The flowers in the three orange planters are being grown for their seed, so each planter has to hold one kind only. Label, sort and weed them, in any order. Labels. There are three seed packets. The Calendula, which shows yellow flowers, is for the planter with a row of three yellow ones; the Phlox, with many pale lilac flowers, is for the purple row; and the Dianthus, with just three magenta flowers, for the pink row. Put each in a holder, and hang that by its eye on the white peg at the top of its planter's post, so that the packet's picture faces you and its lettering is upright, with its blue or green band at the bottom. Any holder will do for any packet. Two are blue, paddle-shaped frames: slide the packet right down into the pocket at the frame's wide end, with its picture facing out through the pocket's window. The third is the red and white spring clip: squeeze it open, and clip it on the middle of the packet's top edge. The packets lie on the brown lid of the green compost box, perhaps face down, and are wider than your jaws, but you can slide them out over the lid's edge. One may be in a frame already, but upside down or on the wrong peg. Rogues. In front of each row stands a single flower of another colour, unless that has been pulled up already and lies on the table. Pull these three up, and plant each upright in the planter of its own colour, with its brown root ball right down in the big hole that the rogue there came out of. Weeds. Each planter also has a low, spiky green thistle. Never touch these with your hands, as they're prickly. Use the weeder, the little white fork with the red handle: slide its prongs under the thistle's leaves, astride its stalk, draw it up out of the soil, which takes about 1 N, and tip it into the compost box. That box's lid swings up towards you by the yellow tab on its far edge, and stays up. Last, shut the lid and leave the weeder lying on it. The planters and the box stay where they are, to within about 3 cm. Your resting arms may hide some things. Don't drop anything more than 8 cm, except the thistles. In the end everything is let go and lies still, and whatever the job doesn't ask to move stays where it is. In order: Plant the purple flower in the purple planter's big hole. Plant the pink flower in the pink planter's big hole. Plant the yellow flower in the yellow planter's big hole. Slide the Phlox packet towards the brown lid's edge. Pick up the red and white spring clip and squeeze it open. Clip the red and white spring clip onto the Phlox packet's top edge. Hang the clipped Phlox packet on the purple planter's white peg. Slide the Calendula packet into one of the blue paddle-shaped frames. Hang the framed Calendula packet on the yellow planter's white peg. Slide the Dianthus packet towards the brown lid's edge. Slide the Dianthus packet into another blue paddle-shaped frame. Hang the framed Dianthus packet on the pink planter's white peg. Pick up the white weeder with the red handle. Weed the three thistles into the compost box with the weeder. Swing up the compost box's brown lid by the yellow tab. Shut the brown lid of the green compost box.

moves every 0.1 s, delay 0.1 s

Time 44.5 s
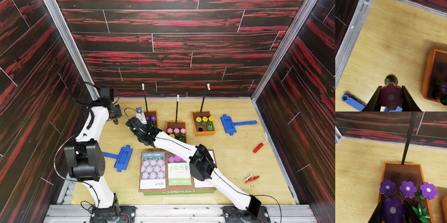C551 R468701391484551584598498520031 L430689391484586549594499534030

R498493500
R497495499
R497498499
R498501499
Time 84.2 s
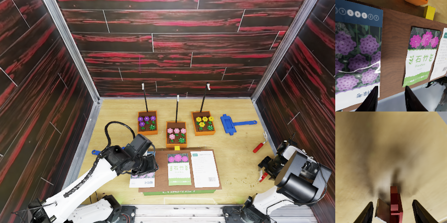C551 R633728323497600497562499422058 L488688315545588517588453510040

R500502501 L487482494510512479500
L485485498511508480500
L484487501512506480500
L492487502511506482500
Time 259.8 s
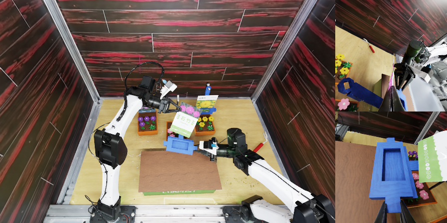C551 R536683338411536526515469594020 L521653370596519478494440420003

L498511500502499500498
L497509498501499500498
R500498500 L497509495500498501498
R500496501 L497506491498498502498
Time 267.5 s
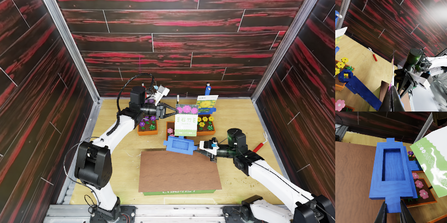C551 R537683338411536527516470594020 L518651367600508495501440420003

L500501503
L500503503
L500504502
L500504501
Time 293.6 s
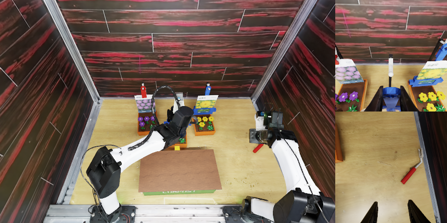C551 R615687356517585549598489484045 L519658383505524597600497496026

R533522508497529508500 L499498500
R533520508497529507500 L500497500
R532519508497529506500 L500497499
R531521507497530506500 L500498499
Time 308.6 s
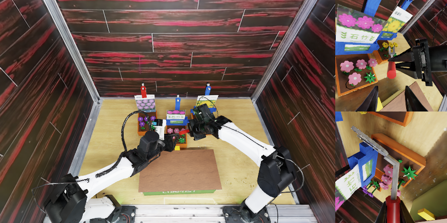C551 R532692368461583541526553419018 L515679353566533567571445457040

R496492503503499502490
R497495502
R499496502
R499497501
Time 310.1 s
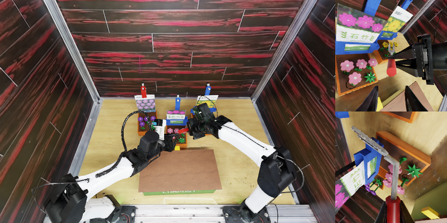C551 R530690369460581543526555421018 L515679353566534567571445457040

hold
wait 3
L505503505
L510505510499500500500
L515507515
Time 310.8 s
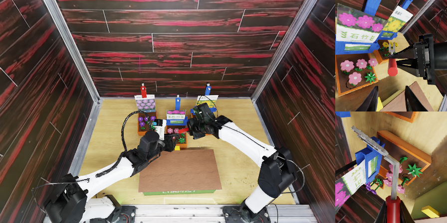C551 R530690369459581543526555421018 L515681353566535567572445458040

L519502519500501499500
L516489516502501497500
L516483516504501495500
L515484515504501495500
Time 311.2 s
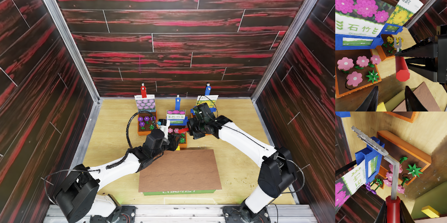C551 R530690369459581543526555421018 L518686356565540565574446460040

L516489515503501496500
L513490512502501497500
L512488511502501496500
L512487511503500496500
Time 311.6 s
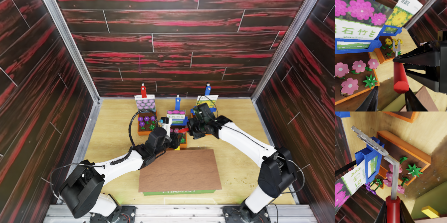C551 R530690369459581543526555421018 L521686359565539565573446459040

L512489512503500496500
L513491512502500496500
L513490512502500496500
L511488510502500496500
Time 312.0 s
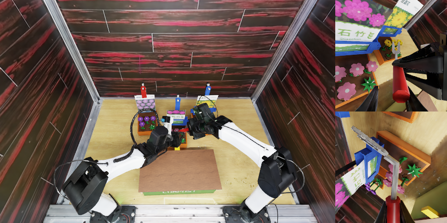C551 R531690369459581543526555421018 L522687361565539565573445459040

L509487508503500496500
L507487506503500496500
L507488506502500496500
L507488505502500497500
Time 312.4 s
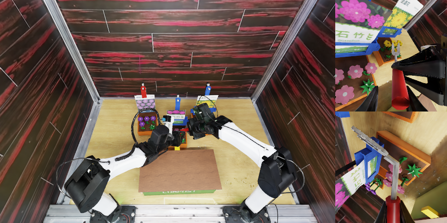C551 R531690369459581543526555421018 L523686362565539565573445459040

L507488505502500497500
L506490504502500497500
L504495502
L502499501
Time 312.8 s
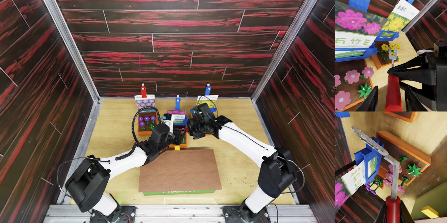C551 R531690369459581543526555421018 L524684363566536566572444459040

hold
hold
L501499499500501500468
L501499499500501500468
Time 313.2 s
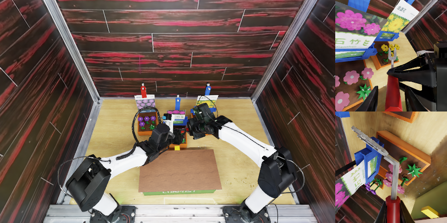C551 R531690369459581543526555421018 L525684363566536566572444459032

L501499499500501500483
L499501500500500501491
L499501500500500501491
L499501500500500501491
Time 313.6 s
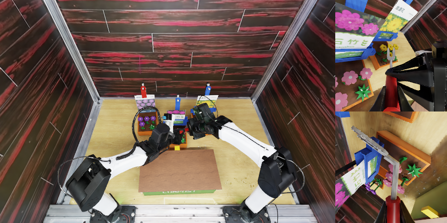C551 R531690369459581543526555421018 L525683363567536565571443458017

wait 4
R500500500500500500526
R500500500500500500526
R500500500500500500518
hold
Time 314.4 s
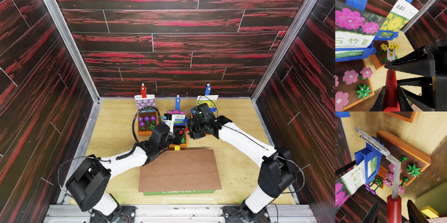C551 R530690369459581543526555421043 L525684363567537565571444458017

L500498501
L500498501
L500498501
hold
R503500496498500499500
R506499492497500498500
R511493486496500497500
R514485483497500497500
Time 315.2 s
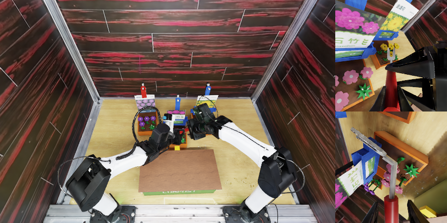C551 R531690368460582541527553420043 L525684363567537565572444458017

R513475481499495500500 L500503494498504502490
R510469481501490502500 L500508488495509505490
R504469486504484506500 L495508480492516508490
R502471492507481508500 L491504474491520510490
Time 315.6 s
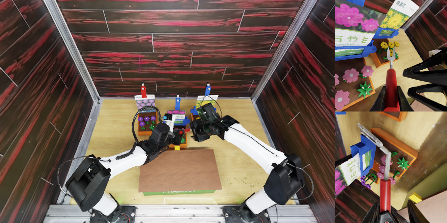C551 R534684362458582538531553421043 L525685362568540562571445457018

R502478495509478508500 L482493469491523509490
R502484495510476508500 L477483465492525508490
R503493494509476507494 L471479465494524507490
R503498494508476506494 L469480465495523506490
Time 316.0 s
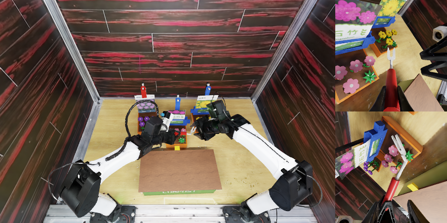C551 R536678360444575534542561433041 L517680358575549545567448446018

R502499495508479505500 L473486466496520505490
R501499496508480505500 L471489469498517506490
R502501495507480505500 L468488472501515505490
R503502496507480506500 L465485475504513505490
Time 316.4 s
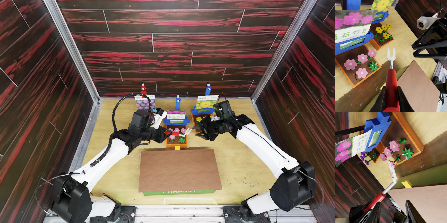C551 R538678358435571527551567445037 L506674353577553536562452438018

R504505496506480506500 L463484478506511505490
R503510494505480505500 L463486479506511506490
R502513494504481505500 L463490480506510506490
R502516494503480505495 L462495480504509506490
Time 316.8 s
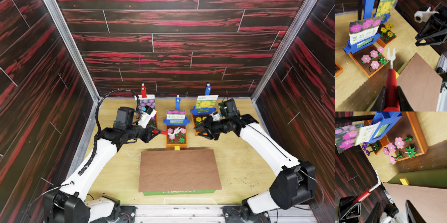C551 R540678358428566522555573458037 L494668352576554537562460432018

R502517494503480506495 L462499477503509506490
R502514495503482506500 L469500477502509505490
R501513494503481507500 L470505480502509505490
R500513494504480508500 L469510483502509505490
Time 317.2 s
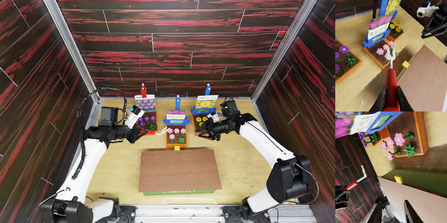C551 R541681357423563512558576471033 L479667351572557539563470428018

R500511495503483508500 L475510485501508504490
R499508496504483509500 L478516491502508505490
R498504497504483510500 L480521497503508506490
R497504498504484510500 L478523501503507506490
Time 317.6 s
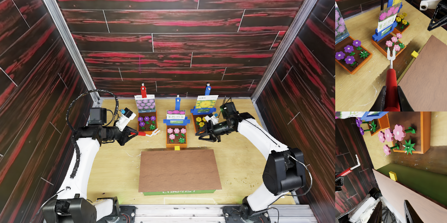C551 R542685355419559501558580483033 L468670351568561541563479425018

R497506498504484509500 L478528505504506508490
R496506496504484510500 L479533506505506510490
R497504497503485509500 L482533506505506511490
R495505497503484510500 L483540505504505511490
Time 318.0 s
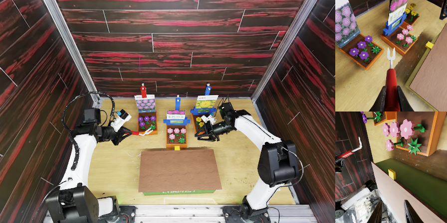C551 R541688355416554492554584497033 L460676356563564543562491422018

R494506496503482511500 L484545504503505512490
R494505496502486510500 L490537500501504508490
R491506495502486511500 L494529499500504507490
R487506494503484512500 L497520499502504506490
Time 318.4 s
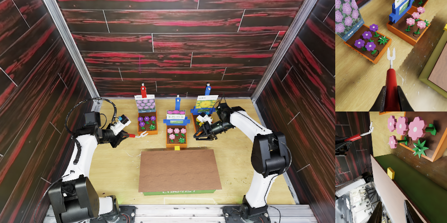C551 R540691355415549480548587511033 L454686359557569545560503420018

R478510498504485512500 L500516497500503503490
R473515498503488510500 L502515494498502501490
R472515497501491509500 L504513492496502499490
R479509501501495508500 L504512491495501499490
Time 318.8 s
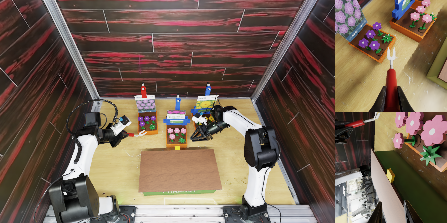C551 R534694355415545472540589521033 L453687360554569547558509419018

R484509501499497506500 L505513490495501498490
R486508500497499504500 L505513490495501498490
R486508497496499503500 L505510492495501498490
R486509495494499503500 L504505495497501498490
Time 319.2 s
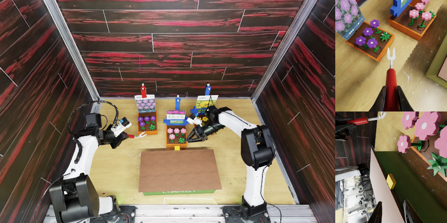C551 R529696355415544470536589528033 L453690359555571545558507419018

R488510495492500502500 L503502497
R491509496491501502500 L502501497
R492510495491501502500 L502501497
R491510494491501502500 L502501497
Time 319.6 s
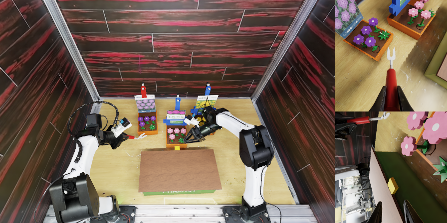C551 R527697354415543469535589528033 L453690358555571545558506419018

R491510494492501502500 L502500498
R492508495492501502500 L502500499
R495506497493501502500
R497504498493501502500
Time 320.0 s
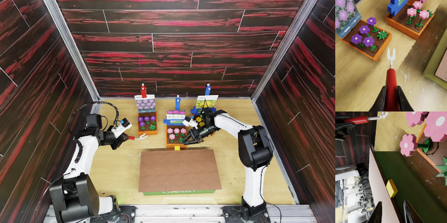C551 R525699353416543468536589527033 L454690358556571544558505418018

R498503498493501502500
R498503497493501502500
R498503497493501502500
R498504498493501501500
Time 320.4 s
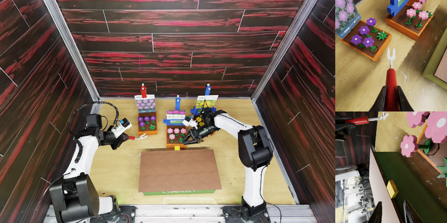C551 R525699353415542468535590526033 L454690358556570544557505418018

R499505498495501501500
R500503498496501500500
hold
hold
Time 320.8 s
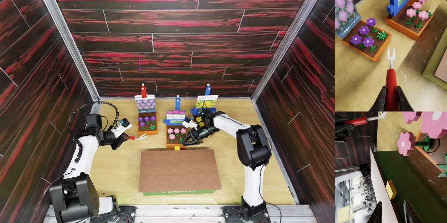C551 R524700353414540467534592520033 L454690358556571544557505418018

hold
hold
R492503497 L500498502502500501490
R483506494 L501497503504500502490
R479507492 L501496513503500501490
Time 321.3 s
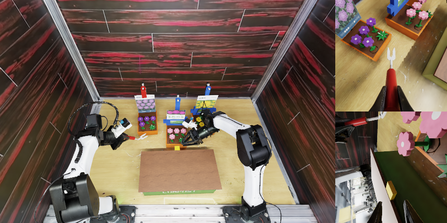C551 R524701352414539467535592519033 L454691358556571544557505418018

R480503494 L502495520502500500490
R485498500504501502500 L502494525
R489495503505501503500 L502491527501499500490
R491492504505501503500 L501488523
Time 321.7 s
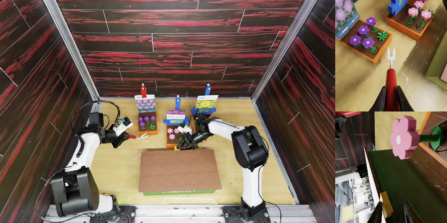C551 R518706348415539464536592517033 L455692361557571541556503417018

R493491503505500502500 L501488520503498500490
R495491502504500502500 L500491517503498501490
R497491501504500501500 L500493516502498501490
R497491501504500501500 L500493517503498502490
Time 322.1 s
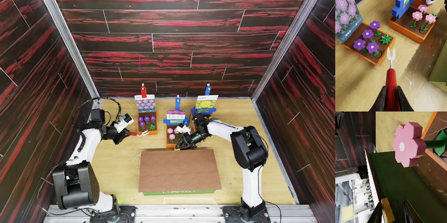C551 R516706349415539465535592517033 L456692365558571541556502418018

R497492501504500501500 L499492518503498502490
R498492501504500501500 L499492516503498503490
R498492501504500501500 L497492514503498503490
R499492501504500501500 L497492511503498503490
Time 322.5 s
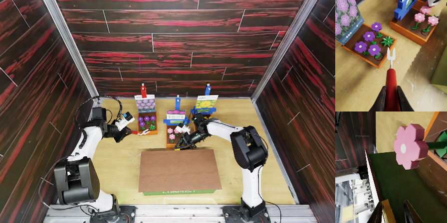C551 R516706349415539465535592517033 L456692368558571541556502417018

R499492501504500501500 L497492509503498502490
R499492501504500501500 L497492509503498502490
R500493501504500501500 L497492509503498502490
R500496501 L497493508503498502490
